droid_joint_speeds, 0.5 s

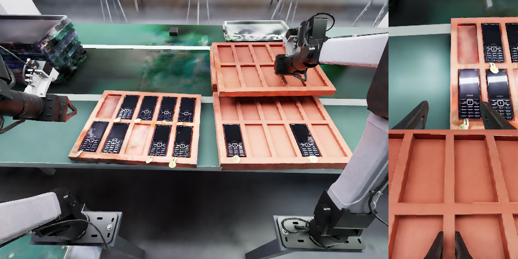R joints -1 110 82 -13 -2 -3, 537 -308 131, 74 3 -68, 4 -100 0, 15. L joints 27 62 48 -40 19 24, 275 398 153, 63 -3 -78, -5 -100 -1, 65. Camera -98 8 544, 62 1 -78, 2 -100 0

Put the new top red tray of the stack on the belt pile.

[0.01, 0.48, 0.66, -0.19, 0.02, 0.02, 1.00, 0.00, 0.00, 0.00, 0.00, 0.00, 0.00, 0.29]
